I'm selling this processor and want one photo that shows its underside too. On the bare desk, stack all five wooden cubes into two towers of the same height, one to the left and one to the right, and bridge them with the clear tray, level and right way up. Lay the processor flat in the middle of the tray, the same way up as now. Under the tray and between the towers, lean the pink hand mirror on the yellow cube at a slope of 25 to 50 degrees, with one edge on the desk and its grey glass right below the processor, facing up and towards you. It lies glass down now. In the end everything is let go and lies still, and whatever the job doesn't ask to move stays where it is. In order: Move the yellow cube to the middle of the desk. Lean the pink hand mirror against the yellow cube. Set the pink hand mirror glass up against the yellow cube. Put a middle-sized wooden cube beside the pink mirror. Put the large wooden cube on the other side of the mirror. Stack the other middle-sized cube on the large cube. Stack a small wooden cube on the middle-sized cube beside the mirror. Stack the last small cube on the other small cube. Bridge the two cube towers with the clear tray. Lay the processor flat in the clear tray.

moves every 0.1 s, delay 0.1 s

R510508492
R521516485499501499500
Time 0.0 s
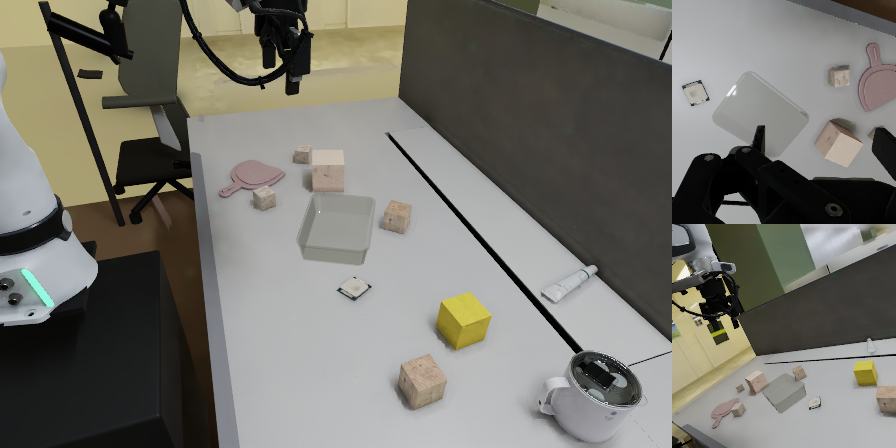C537 R483567430489598516450481584088e384467374

R524518483
R531522479498501498500
R534524477497500498500
R539525475497500498500
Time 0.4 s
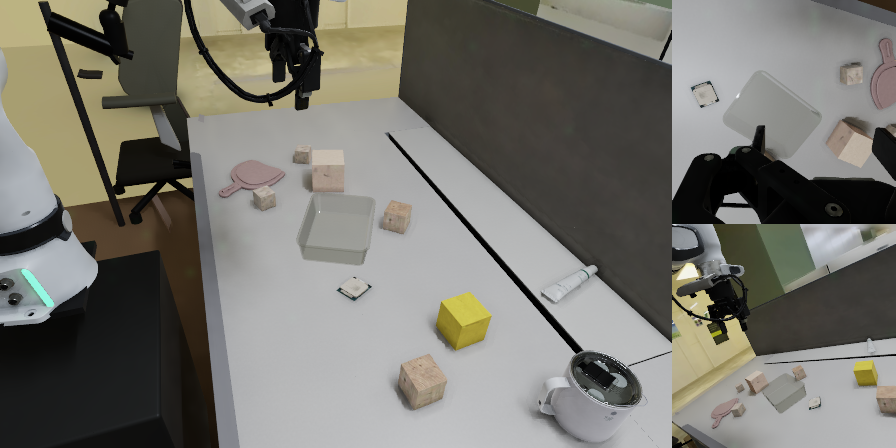C537 R488572425490598515452482586088e388466376

R532518481
R534519480
R536520479498499498500
R539522476497500497500
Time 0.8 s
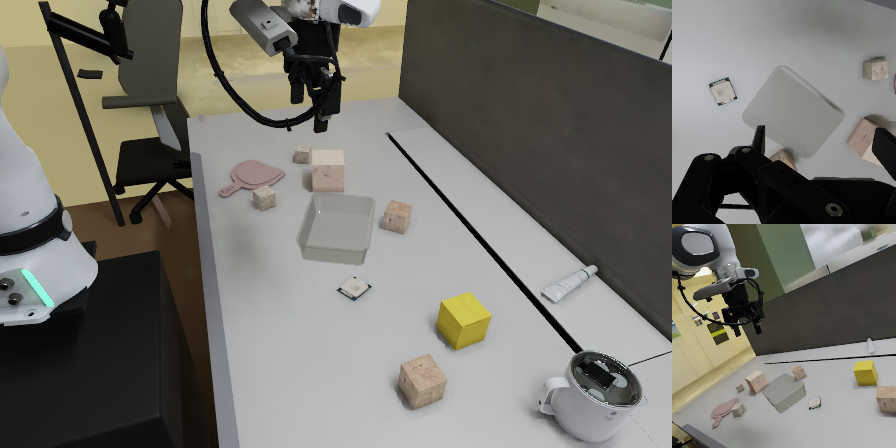C537 R496579420490599514453483587088e396466379

R532518481497499498500
R533519480497499498500
R536520479497499498500
R540523476497500498500
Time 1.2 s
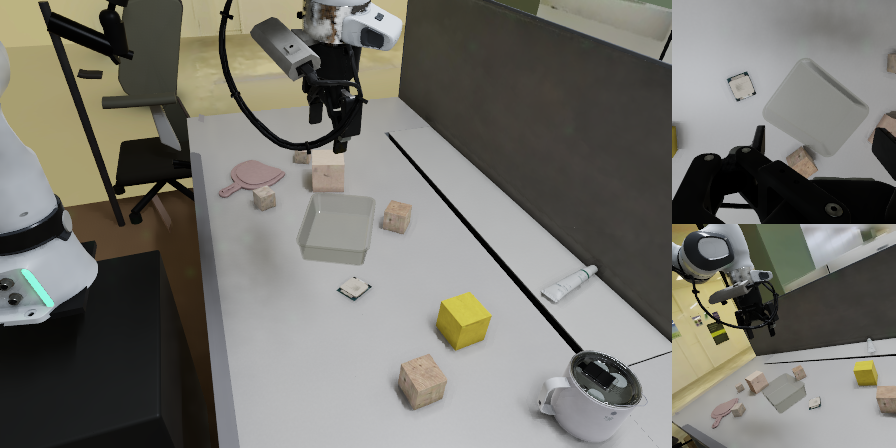C537 R504585414492599512454485587088e404467381

R533519480
R534521479498499498500
R536522479498499498500
R539524477498500497500
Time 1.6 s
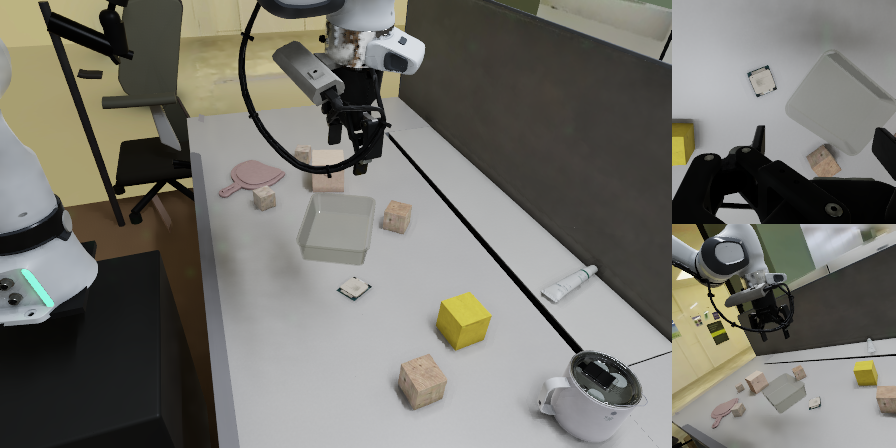C537 R512591408492599510454488588088e412469384

R533518482
R534520482
R536521481499500498500
R539524479
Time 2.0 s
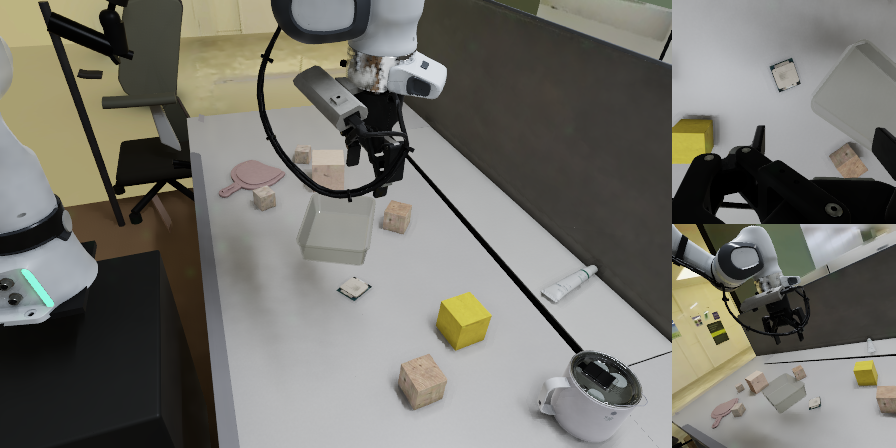C537 R520598402494600508455490589088e421472386

R533519483499500498500
R534521483
R536522482499500498500
R540525480499501497500
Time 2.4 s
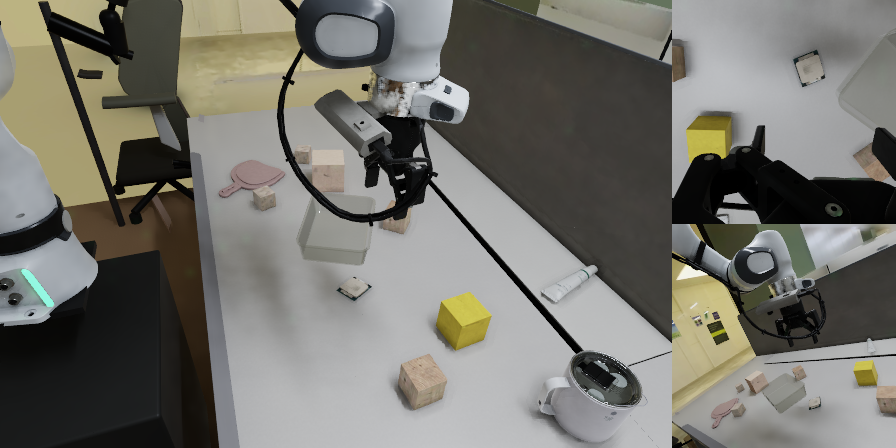C537 R527604396494600506456492589088e429476387

R533520484
R534522483
R536523482500500498500
R540525479500500497500
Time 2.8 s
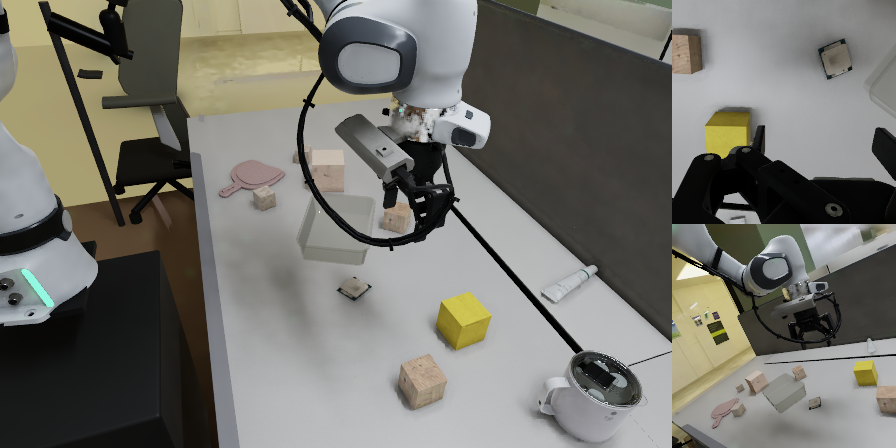C537 R535611391495600504457494590088e437481388

R534520483
R534522482499500497500
R536524482
R540526480499501497500
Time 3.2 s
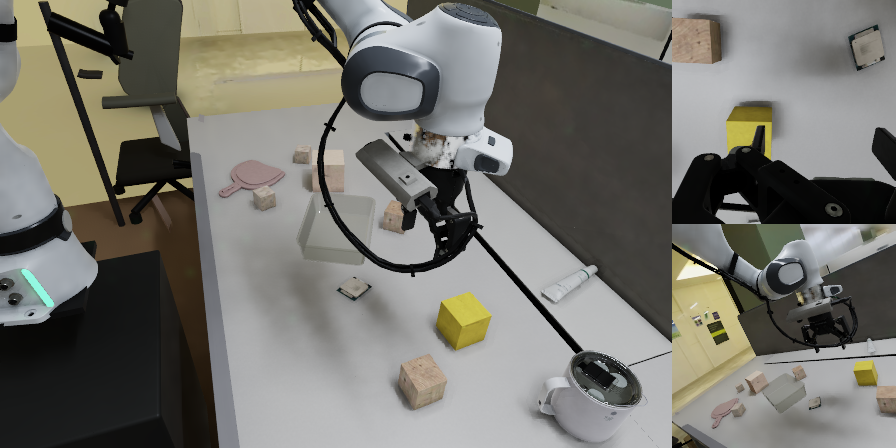C537 R543618385496600503458496591088e445488388

R533521484
R534524483
R534524484500500497500
R534523484
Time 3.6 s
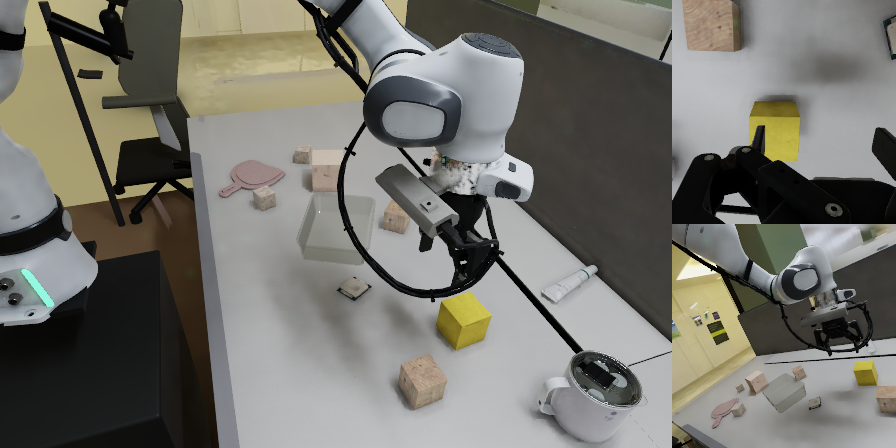C537 R550625380497600501459498591088e452495387

R532522485500500497500
R526516490
R522515494
R518513497
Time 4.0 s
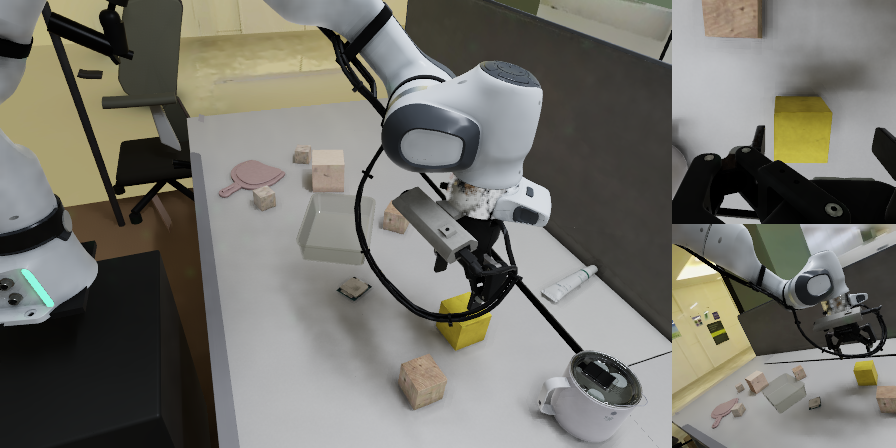C537 R556631376498600500460499592088e457501387

R516512498
R514511498
R513510498
R513509499
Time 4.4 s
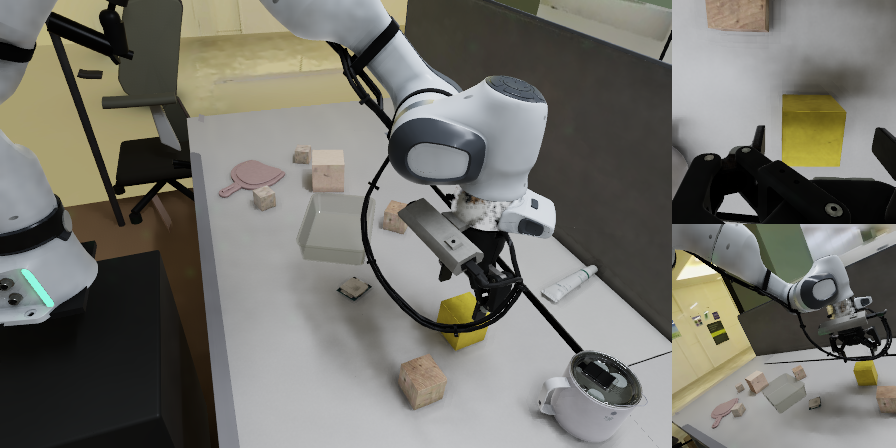C537 R558635375498600499460500592088e460505387

R513508499
R512508500
R511505500
R510503501
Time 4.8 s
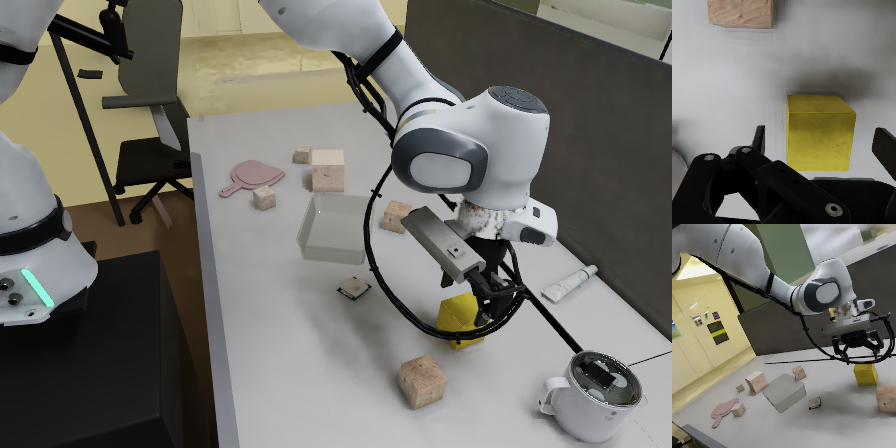C537 R559637374498600499460500592088e461507386

R510501501
R509499502
R508499502
R507499501
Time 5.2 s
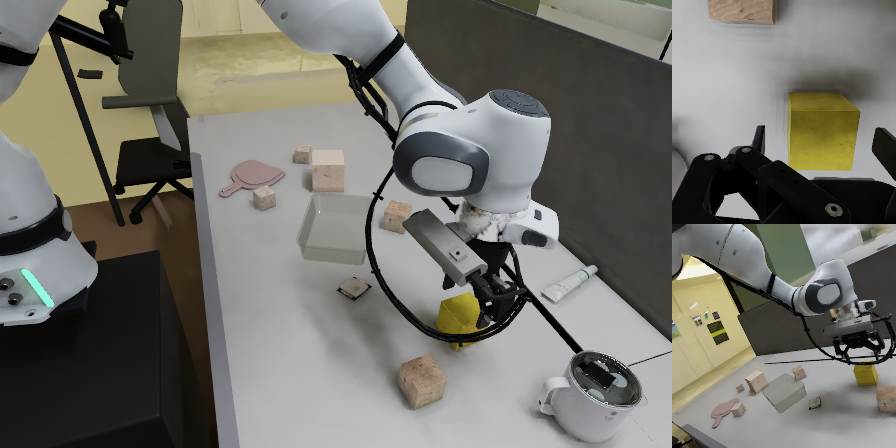C537 R560638374498600500460500592088e462508386

R504500500
R502501500
hold
hold
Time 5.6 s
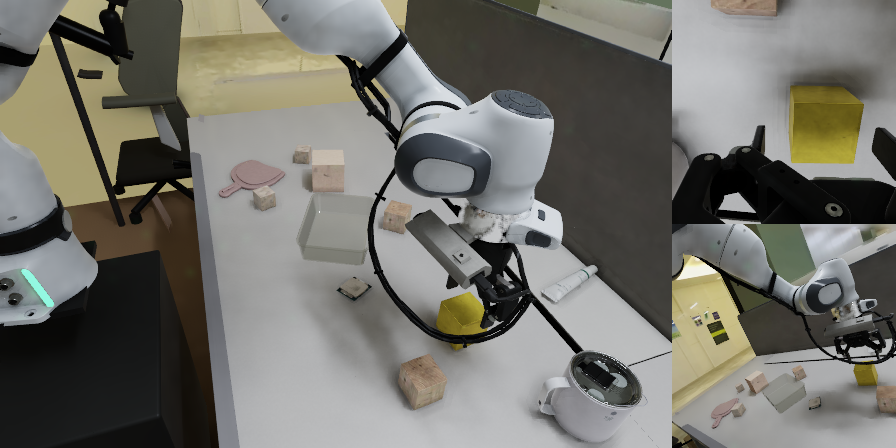C537 R562638374500600501459499591088e462509385

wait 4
R501503505
R502506510499500500500
R502513510
R502518507
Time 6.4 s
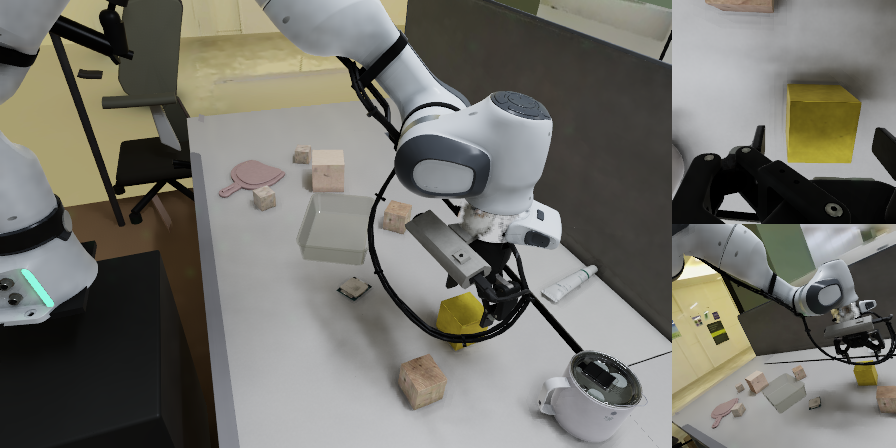C537 R562639376500600501459499591088e462509386

R501522503
R501523501
R501517500
R502509501
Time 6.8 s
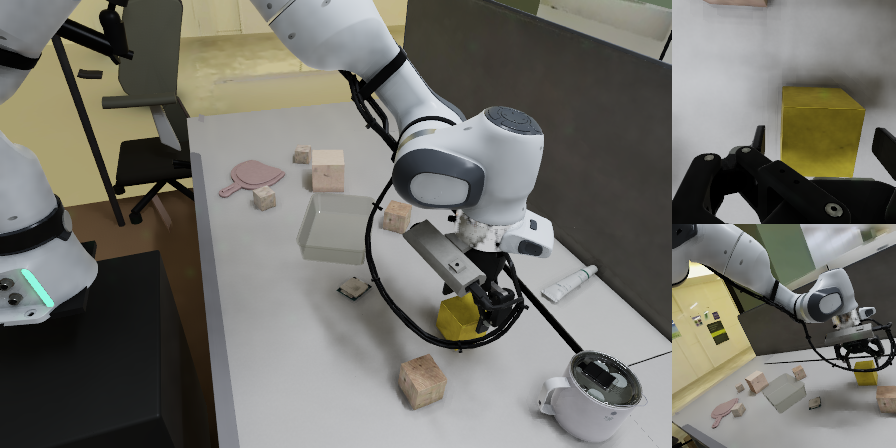C537 R561645377500600501458499591088e464512386

R502503501
R502499501
R502499501
hold
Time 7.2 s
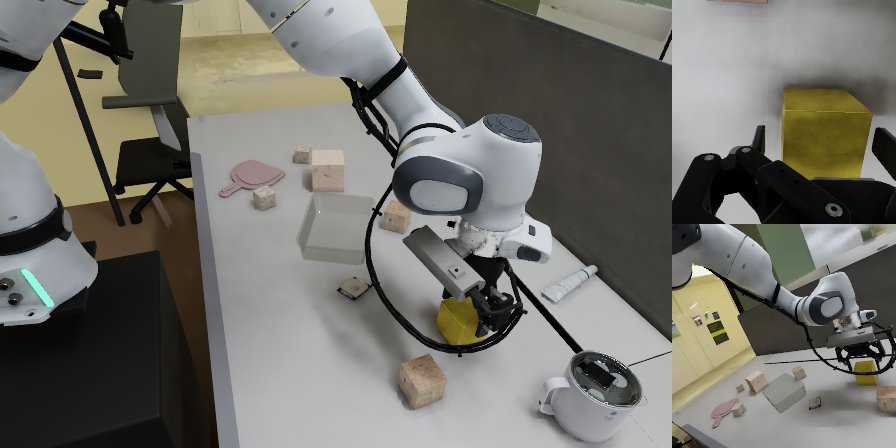C537 R562646377500600500458500591088e464514387

R500500501500501500460
R499500501500501500460
R499500500500501501460
R499500500500501501460
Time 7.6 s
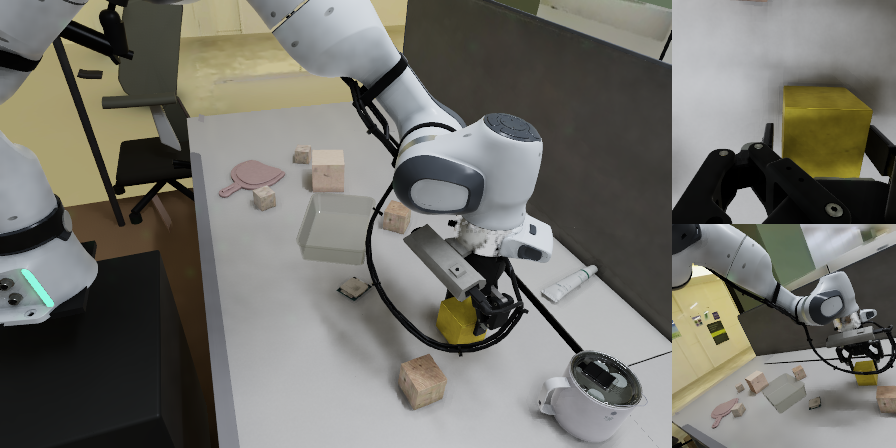C537 R562646377500600501458500591070e464514387

R499500500499500500460
R499500500499500501460
R499500500499500501460
R499500500499500501460
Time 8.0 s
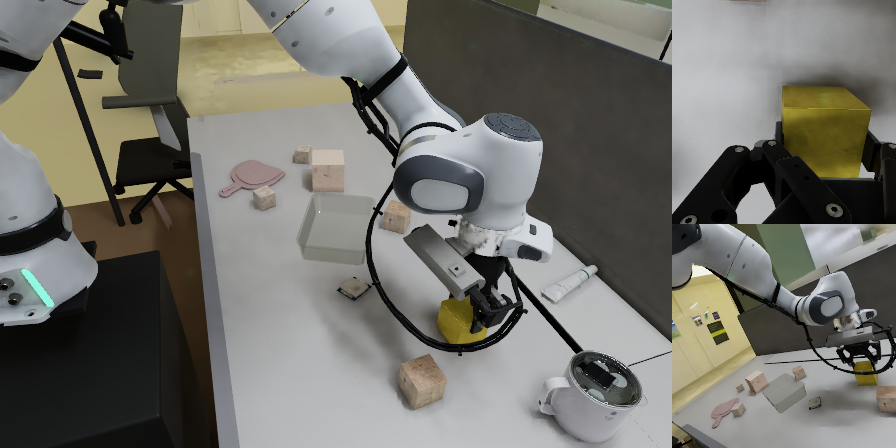C537 R562646377500600501459500591060e464514387

hold
hold
R499500498
R499500498
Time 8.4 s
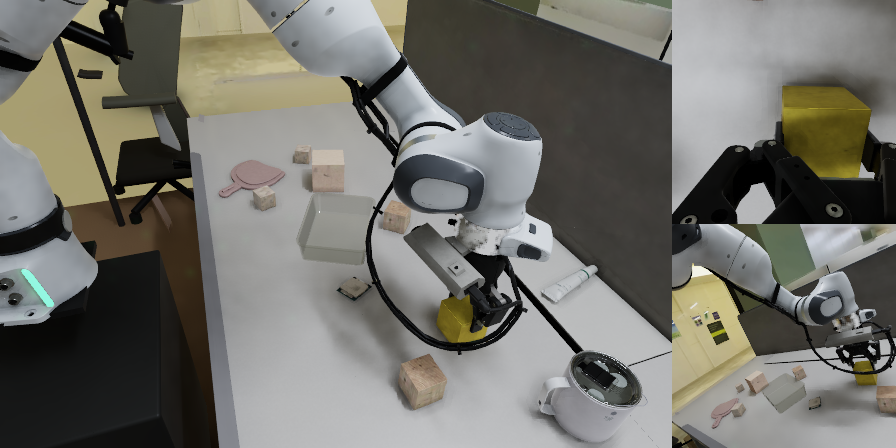C537 R562646378500600501459500591060e464514387

R496486497
R493472497
R480466496
R467461495500501500490
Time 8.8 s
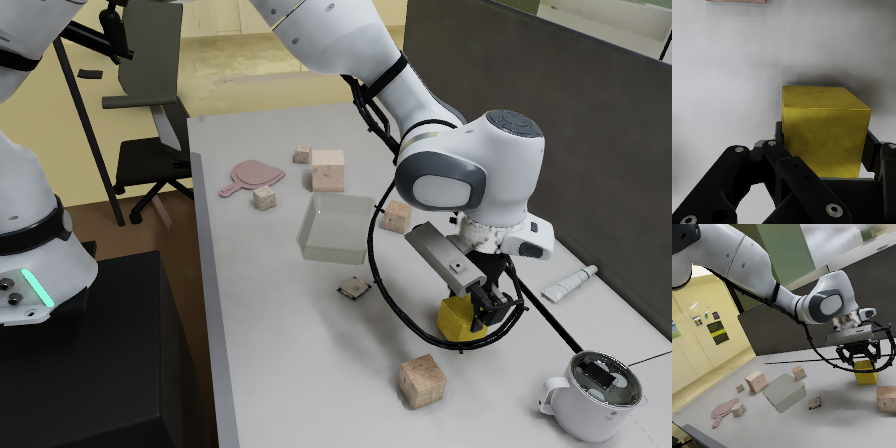C537 R562644377500600500459500591060e464513387

R455463495
R445469494
R440475494501501499490
R439479495
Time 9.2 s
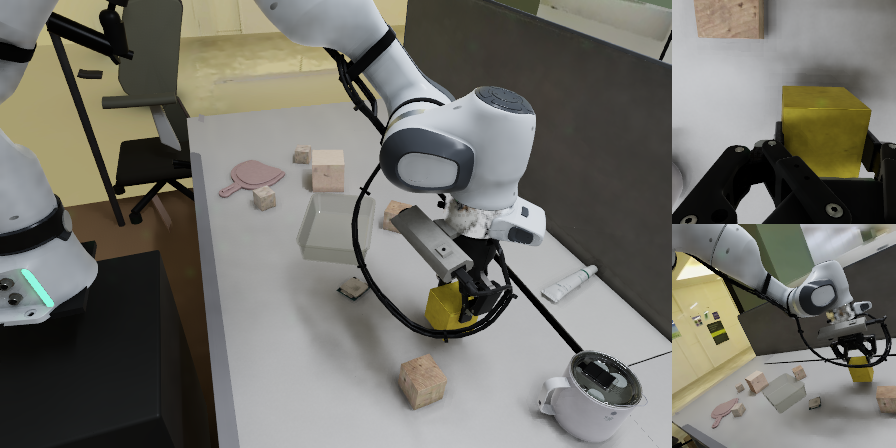C537 R554637375498600500461500592060e459504387

R438483495500501498490
R437485495
R439486495
R439488495501500497490
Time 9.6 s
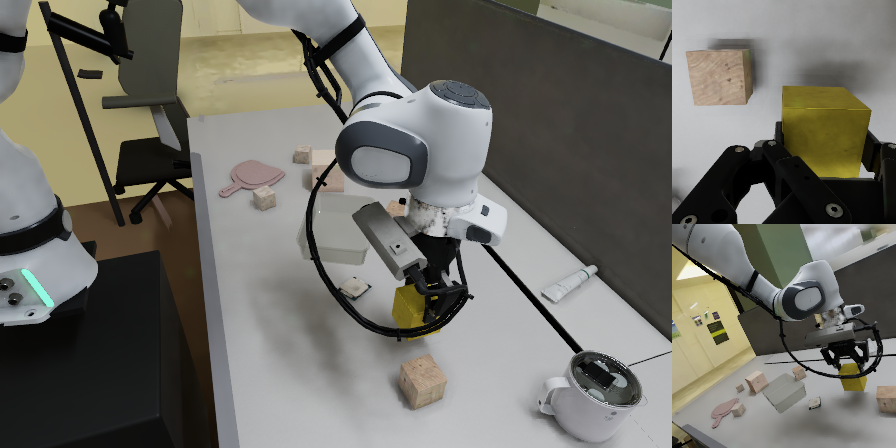C537 R539635372497600500464499593060e452494386

R439490495501499497490
R441491495501499497490
R441493495501499497490
R442495495501499496490
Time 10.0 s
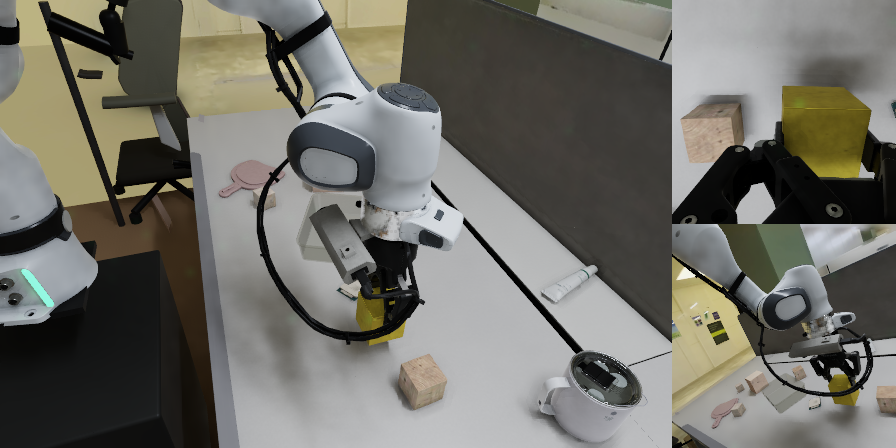C537 R524635369497600499466500594060e445488385

R444496496501500496490
R458495498501499496490
R465498498502499496490
R471501499502499496490
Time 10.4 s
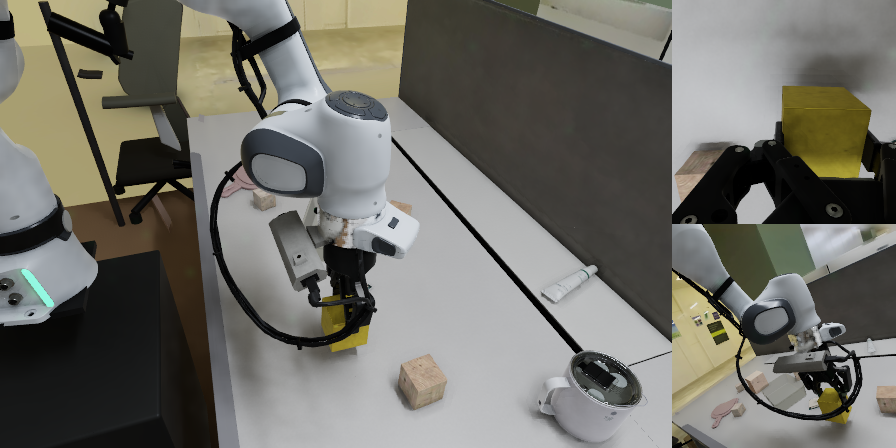C537 R511637367497600499467500594060e441484384

R474503499502499496490
R476504499501499497490
R482501500501498497490
R488502501501498496490
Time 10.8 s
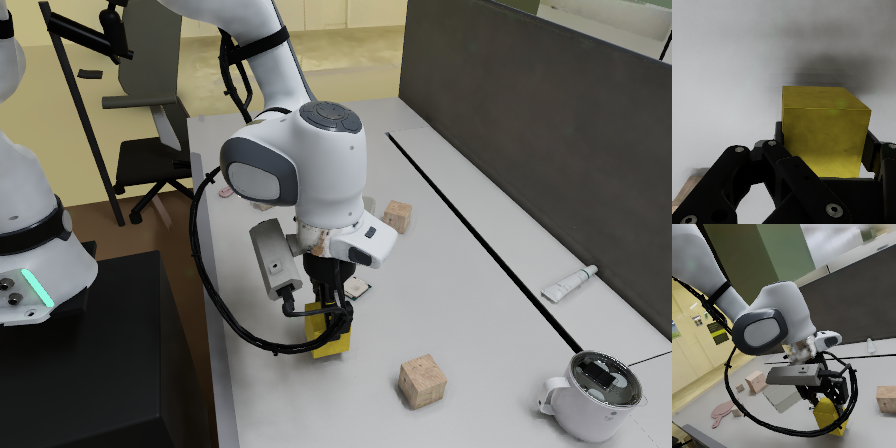C537 R504640366497600499468500595060e440483383

R493502502501498496490
R496504502501498496490
R497506501501498497490
R497508500501498497490
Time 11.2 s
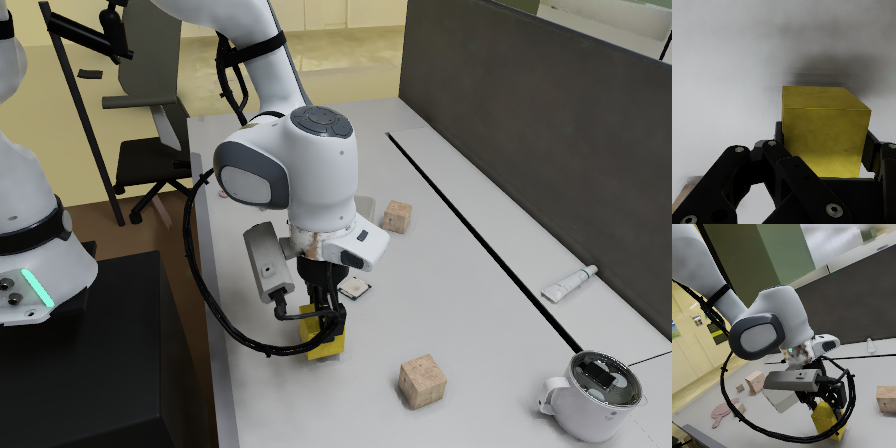C537 R503642367497600500468500595060e441484383

R498509499501498497490
R499507499500498497490
R500503499500498497490
R501501500500498497490
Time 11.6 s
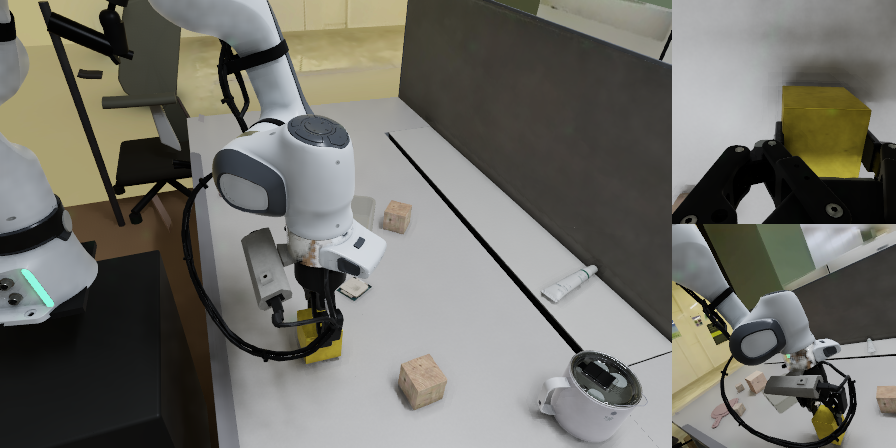C537 R502644367497600500468499595060e442485382

R502499500500498497490
R502498500501498496490
R502498500501498496490
R500499500500498497490
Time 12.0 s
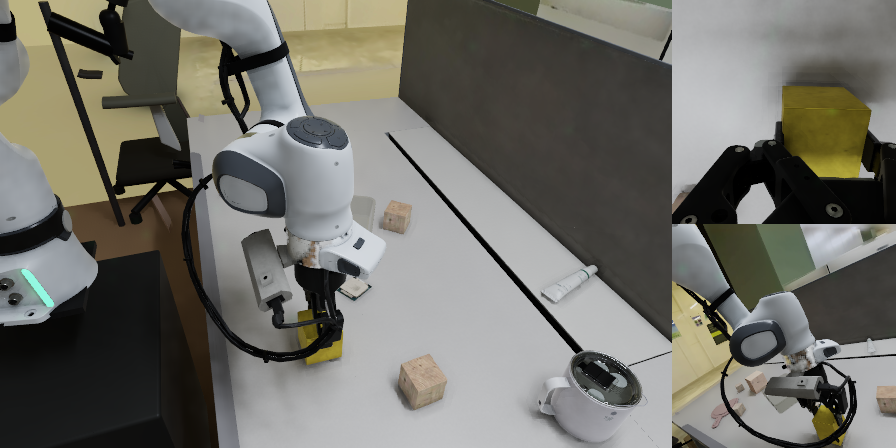C537 R502644367498600500468499595060e443485382

R498499499
R497499500
R497499501
R498498501
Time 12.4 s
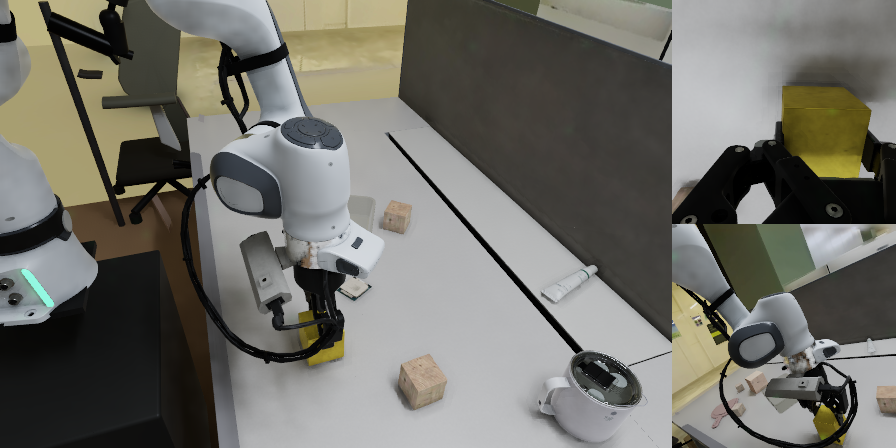C537 R503645366500600500466500594060e443485381

R499498501
R500498501
R500498501
R500498501
R500498501
R500498501
R500498501
hold
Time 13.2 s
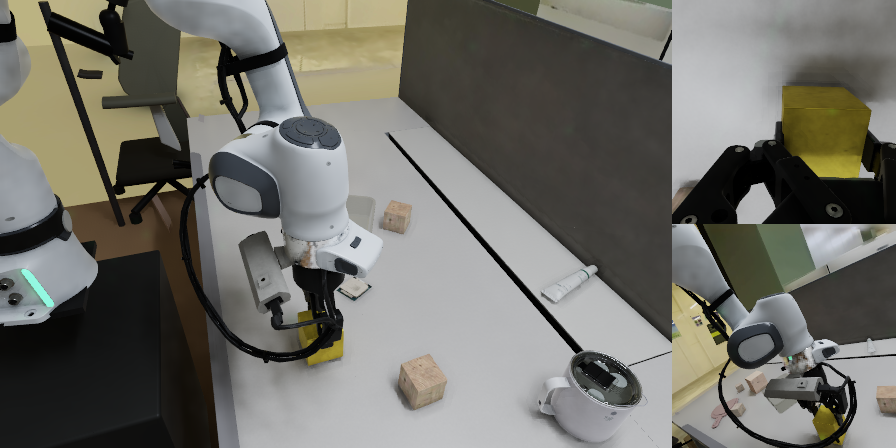C537 R502644366500600500466500594060e443485381

hold
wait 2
R499504500
R499508500
R500507500
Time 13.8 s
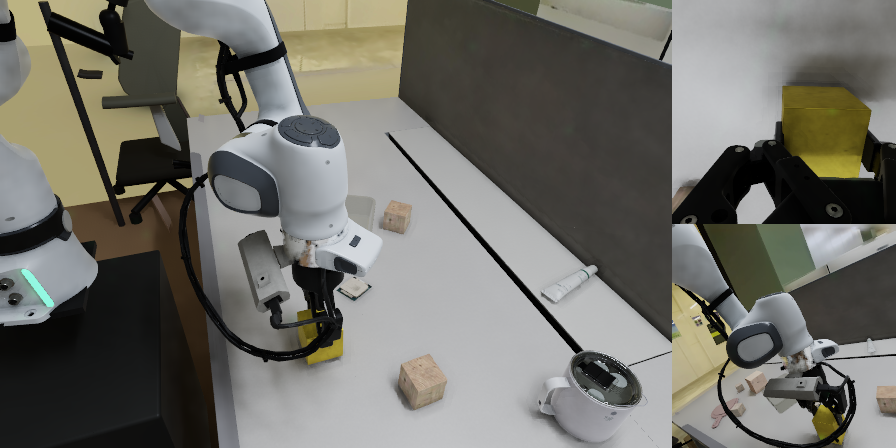C537 R502644367500600500466500594060e442485381

R501507499
R502507497
R502506497
R502506497500500500528
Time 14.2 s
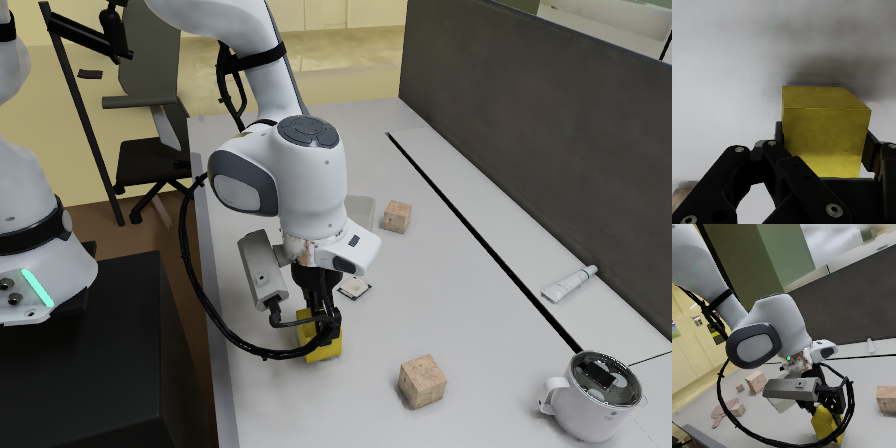C537 R502644367500600500466500594060e442485381

R502506497500500500528
R502506497500500500528
R502506497500500500522
R503504498500500500512
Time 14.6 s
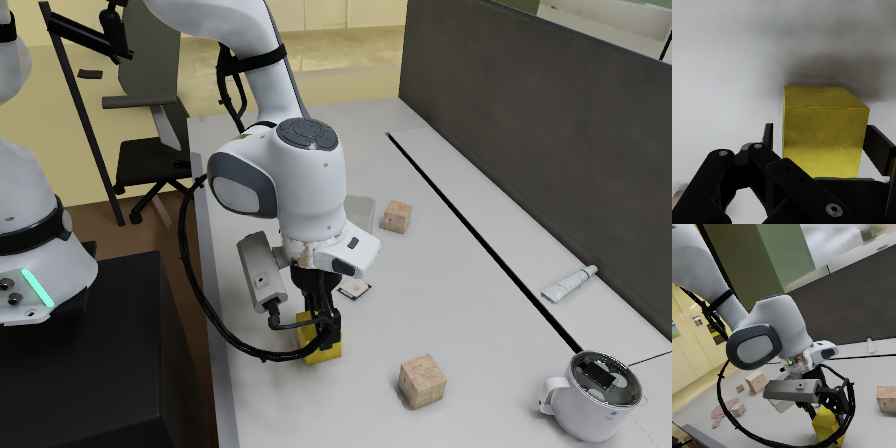C537 R501645367500600500467500594080e443485381

R503503499
R504501500
R503500501
hold
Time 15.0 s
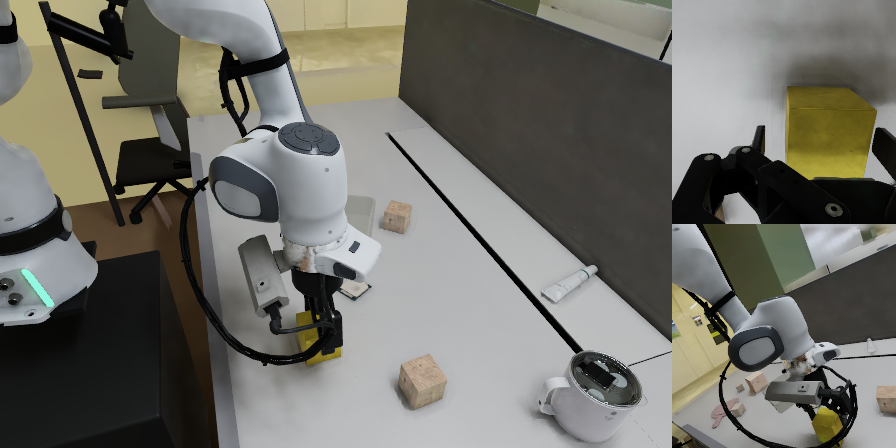C537 R502646366500600500466500594088e444486381

hold
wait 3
R498485500
R498471500
R492454511500498501500
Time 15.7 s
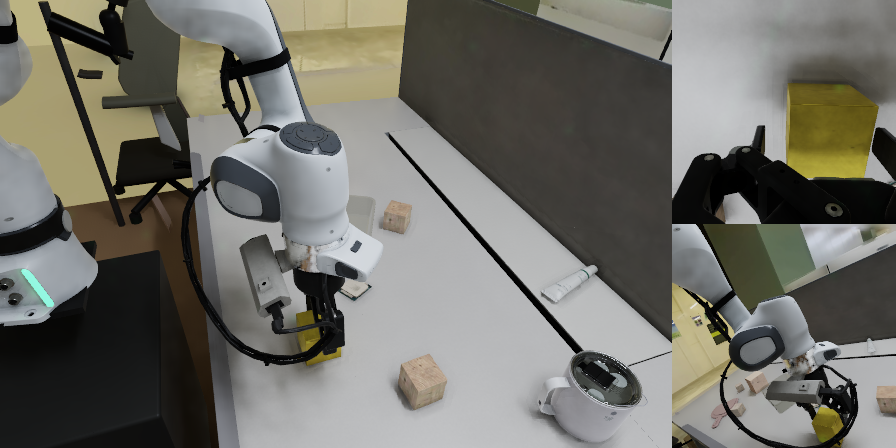C537 R503646366501600500467500594088e443485381

R485441523500497501500
R475447537500496501500
R466458545501495501500
R461470546501495502500
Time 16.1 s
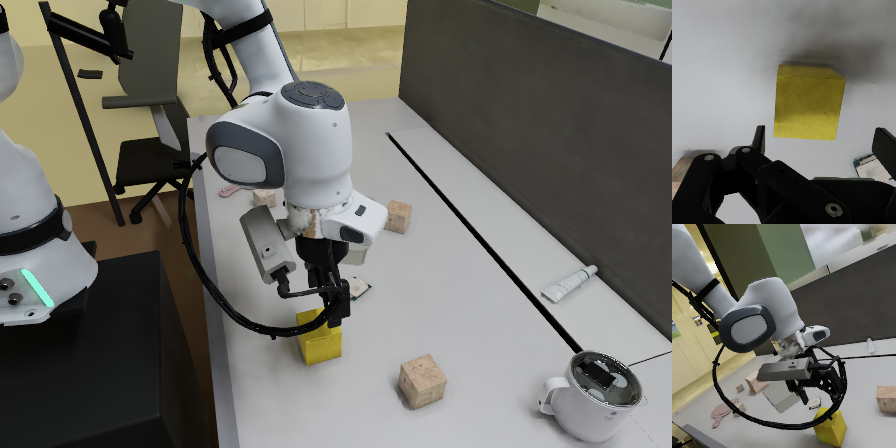C537 R503634372501600500462501593088e434479384

R466481531500497502500
R468487529500497502500
R469489530500496501500
R467490536499495501500
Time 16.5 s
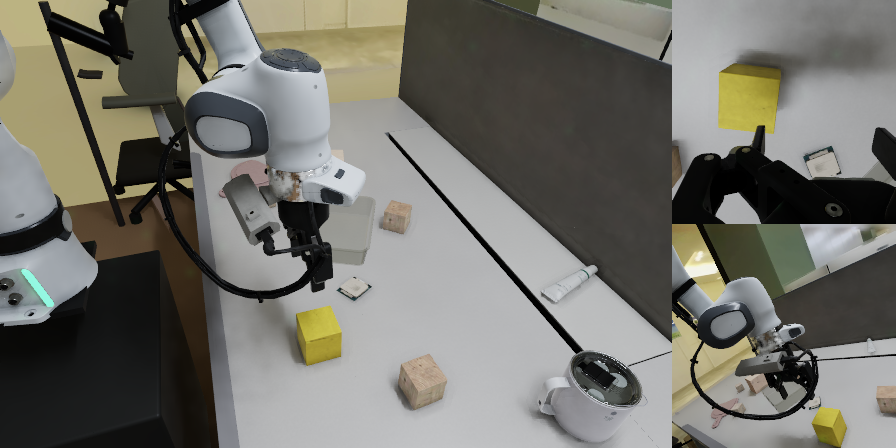C537 R495629383501600501457500590088e425474385

R473491529499497501500
R473491532500497500500
R473492534500496500500
R471493539500495499500
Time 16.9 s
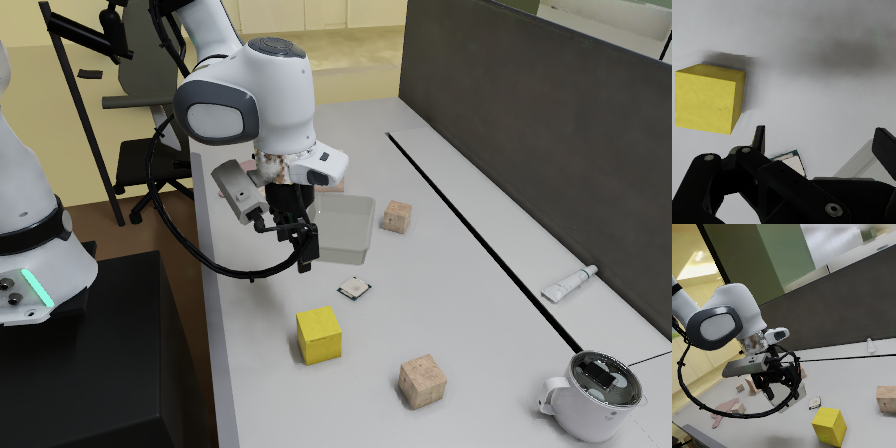C537 R489628393499600500452499588088e420472387

R476494530500496499500
R475495531500496499476
R475496532499496499476
R473496538499495499478
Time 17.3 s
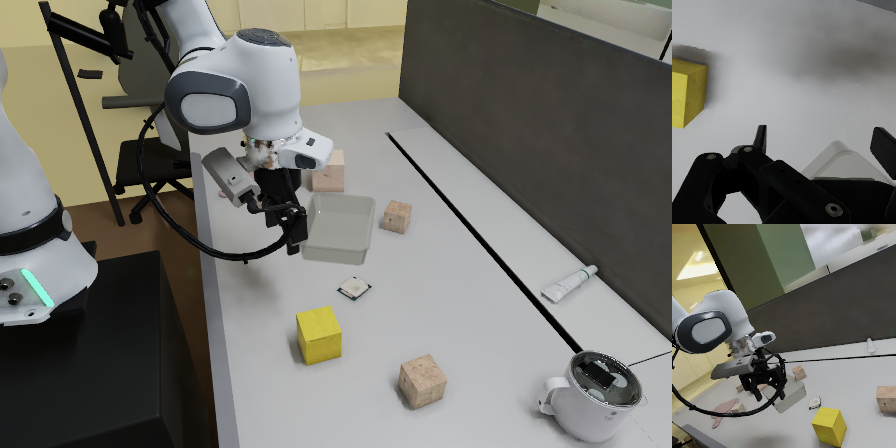C537 R483628403499600501447499585080e417471388

R477496530499497499489
R476497531500497498500
R476498531500496498500
R473498536500495498500
